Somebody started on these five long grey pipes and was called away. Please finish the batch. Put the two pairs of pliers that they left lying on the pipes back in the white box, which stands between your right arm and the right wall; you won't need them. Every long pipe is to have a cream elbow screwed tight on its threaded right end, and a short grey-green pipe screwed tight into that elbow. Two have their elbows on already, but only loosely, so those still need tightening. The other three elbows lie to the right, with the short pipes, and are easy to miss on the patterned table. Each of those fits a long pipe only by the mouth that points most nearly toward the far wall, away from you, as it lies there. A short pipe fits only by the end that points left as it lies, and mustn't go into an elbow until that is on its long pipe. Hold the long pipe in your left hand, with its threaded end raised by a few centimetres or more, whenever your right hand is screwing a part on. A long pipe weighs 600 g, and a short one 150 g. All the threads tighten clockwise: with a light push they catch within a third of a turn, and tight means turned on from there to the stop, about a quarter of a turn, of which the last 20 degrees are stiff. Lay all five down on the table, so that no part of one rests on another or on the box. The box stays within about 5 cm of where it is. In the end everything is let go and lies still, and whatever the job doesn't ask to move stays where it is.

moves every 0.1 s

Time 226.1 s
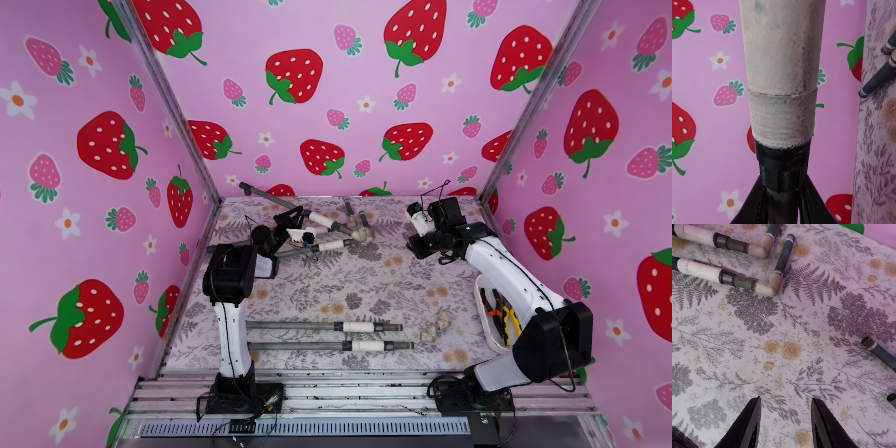C550 R554679378473581552589500546038 L467682420557488581517599503022

R518517507484523510500 L498496501
R515516506486521509500 L499498501
R511514504487518508500
R507512500490513505500
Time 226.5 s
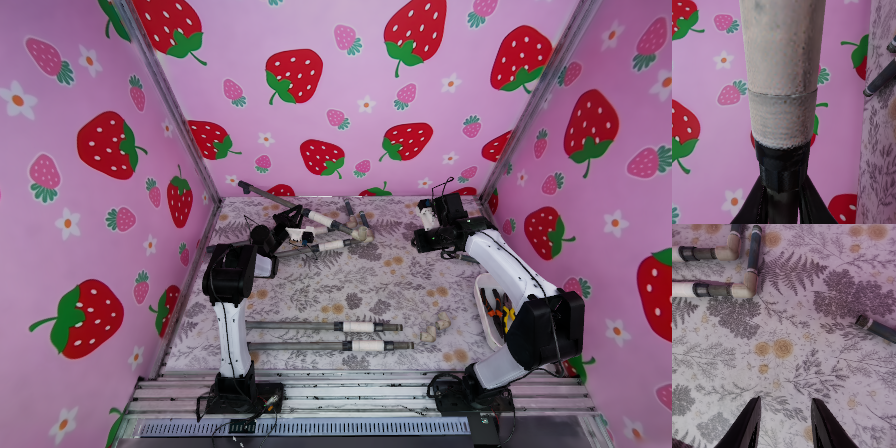C550 R560682382478584549596512524038 L466681420557486581517598505022

R506511499491511504500
R507511499491510504500
R509511501491510504500
R510512502491510503500
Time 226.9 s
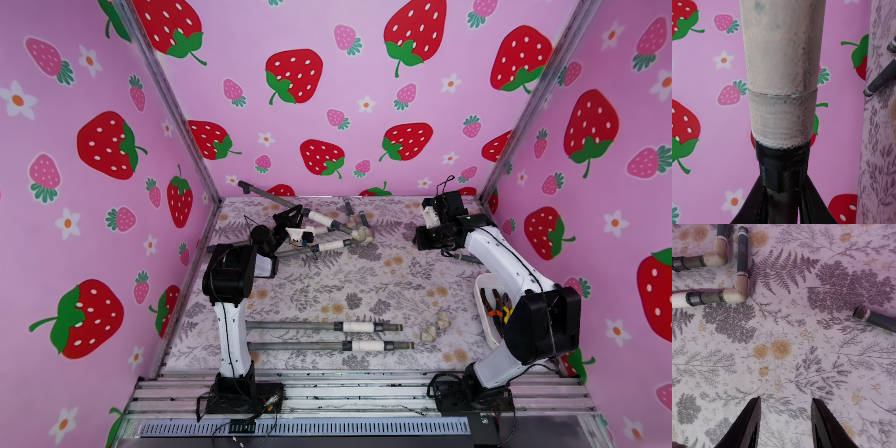C550 R561683384479585548598516515038 L466681420557486581517598505022

R509512501491510503500
R507512499492509503500
R505510497493506502500
R504509496494504501500
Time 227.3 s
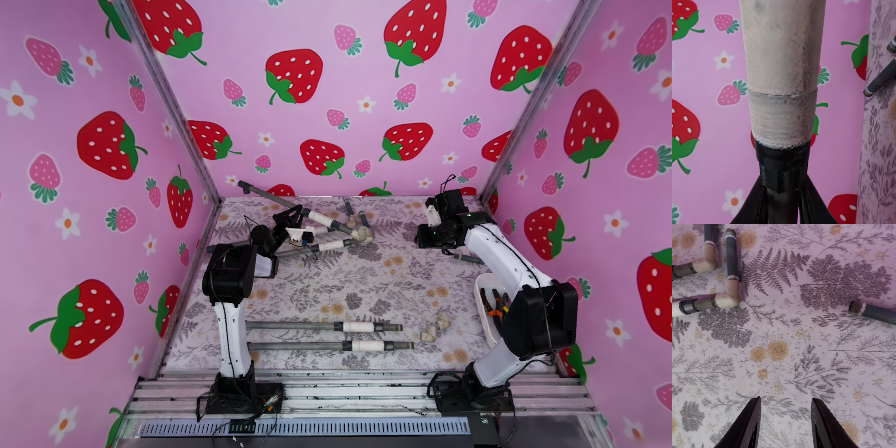C550 R563684385480586547598519508038 L466681420557486581517598505022

R503509496495503501500
R503509496495502500500
R503509496495502500500
R503508496496501500500
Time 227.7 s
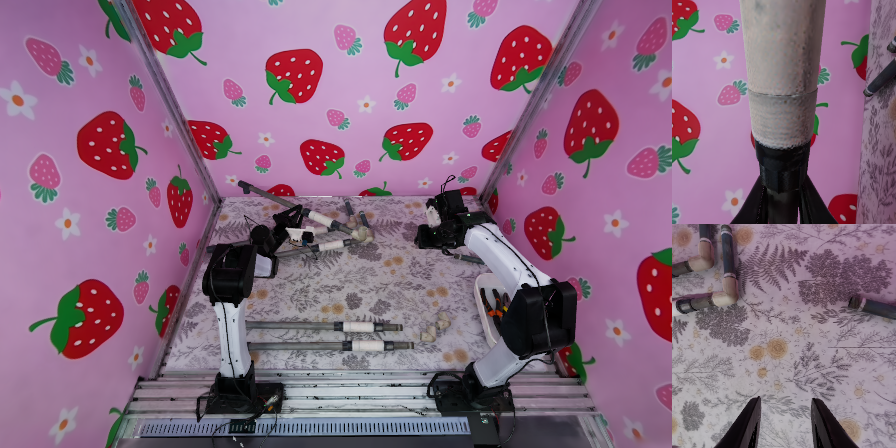C550 R563685384480587545598519506038 L466681420557486581517598505022

R502505497497501500500
R501502498
hold
hold
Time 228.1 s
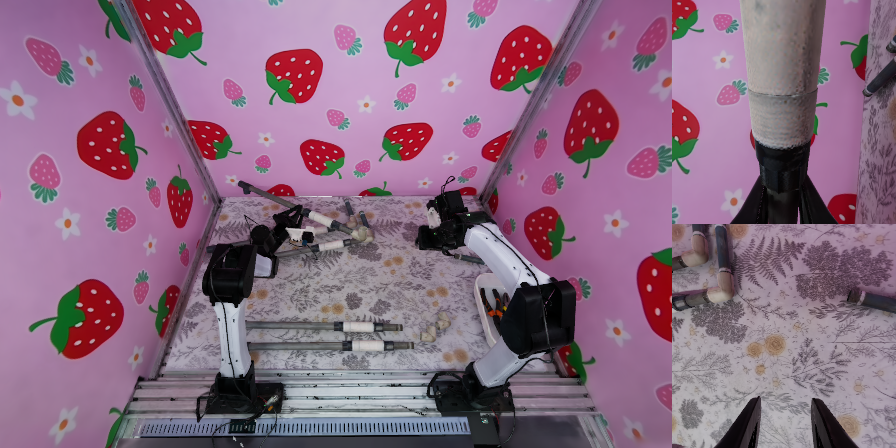C550 R564686383481588543598519504038 L466681420557486581517598505022

hold
hold
R505503505497507502500
R511507510494514504500
R517509514492521506500
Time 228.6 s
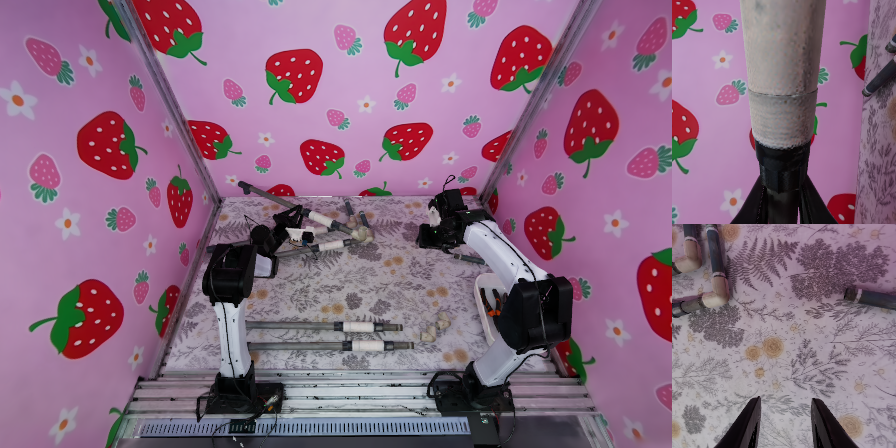C550 R565687386482589542598521497038 L466681420557487581517598505022

R519511513491524507500
R519511512491525507500
R518510511491526507500
R519510512491526506500
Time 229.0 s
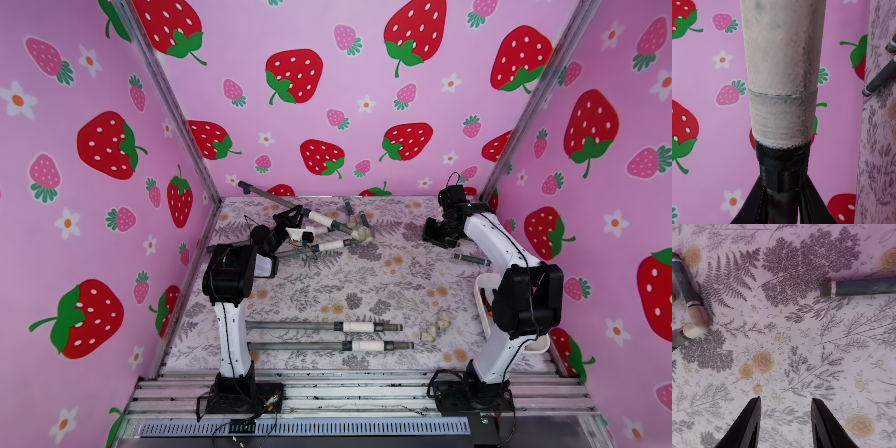C550 R571691391485591538592527471038 L466681420557487581517598505022

R519510511491526506500
R520511511491527505500
R521511510491527505500
R521512510491528505500
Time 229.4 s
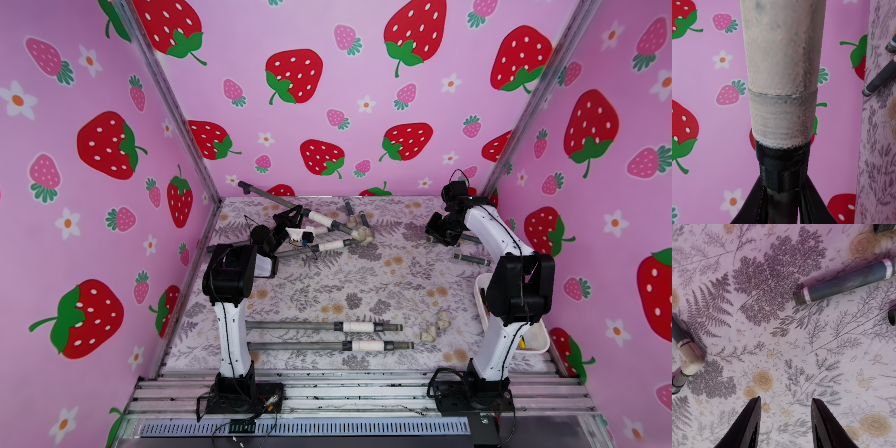C550 R577694395488593534579530447038 L466681420557487581517598505022

R521512510491528504500
R521512509491528504500
R521512509491528503500
R522513508490528503500
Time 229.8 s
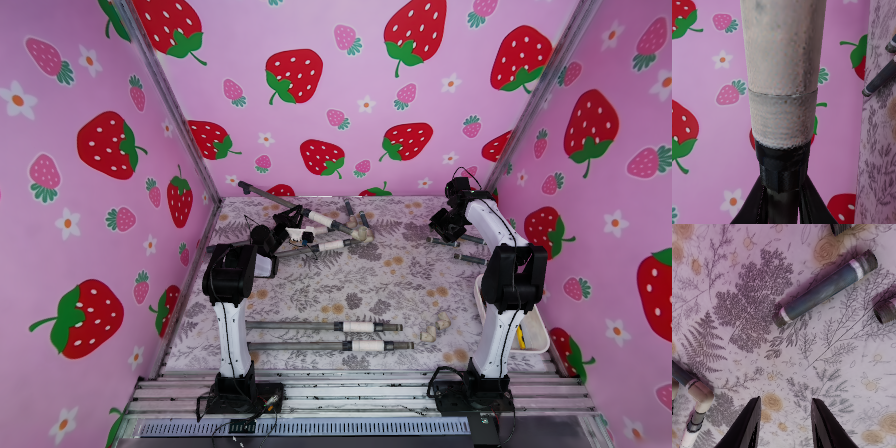C550 R582697401491595530560529426038 L466681420557487581517598505022

R522514508490528503500
R522515507490528503500
R521516505490528502500
R520516504490528502500
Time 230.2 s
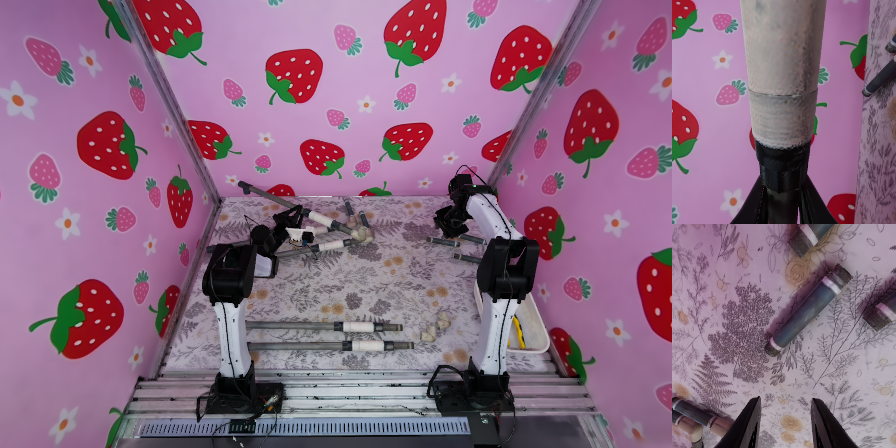C550 R588701406493597525536525410038 L466681420557487581517598505022

R520516504490528501500
R520518503490529501500
R520519503490529501500
R514516498491521500500
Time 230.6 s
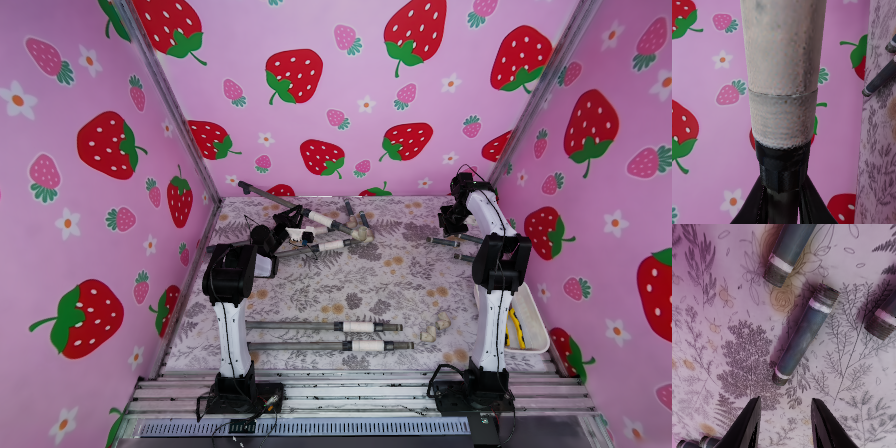C550 R593705410496598521511521403038 L466681420557487581517598505022

R511516495491519500500
R508516493492518499500
R508516495492518499500
R507514494494513499500
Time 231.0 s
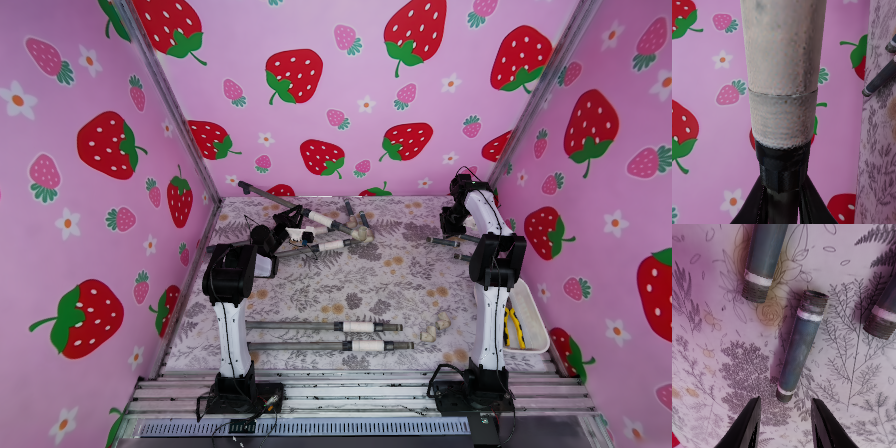C550 R595709411497599517494517402038 L466681420557487581517598505022

R506513494494512498500
R506512492494511498500
R505514492494511498500
R505516493493511498500
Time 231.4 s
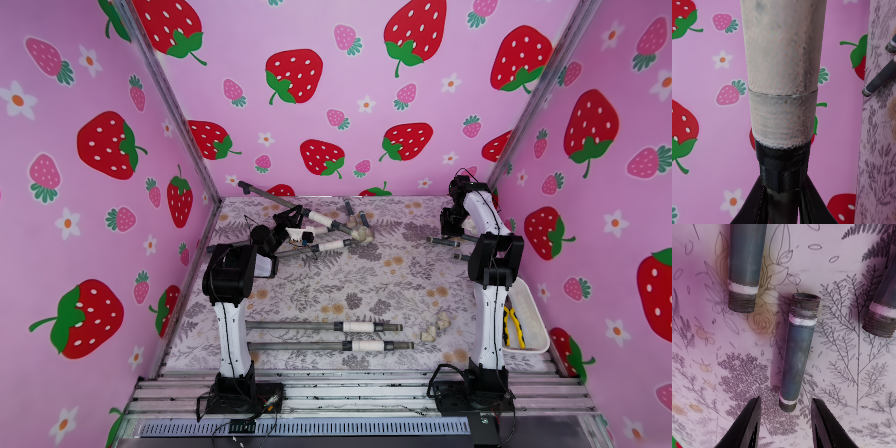C550 R595711411497599515485515402038 L466681420557487581517598505022

R505516494494511498500
R505513494494509498500
R504510492495506498500
R504506493496503497500
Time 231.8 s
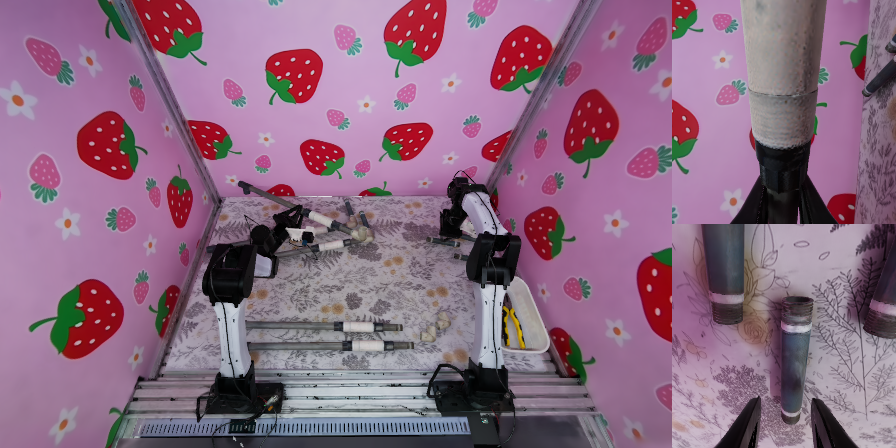C550 R595714411498599513476512404038 L466681420557487581517598505022

R504505493496502497500
R504505493496501497500
R504505493496501497500
R503504494496500498500
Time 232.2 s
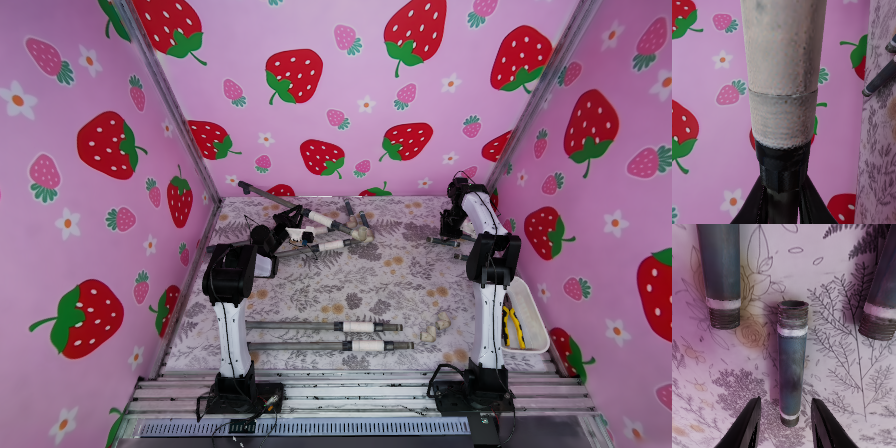C550 R596714411499599512475511404038 L466681420557487581517598505022

R502504495497500498500
R501503497
R500501498
hold
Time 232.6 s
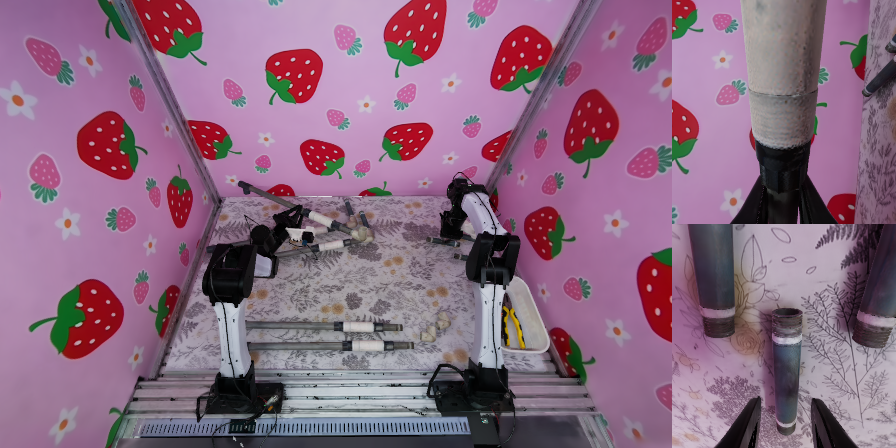C550 R597715410501600510474510404038 L466681420557487581517598505022

hold
hold
R500512500
R501523501
R501524502
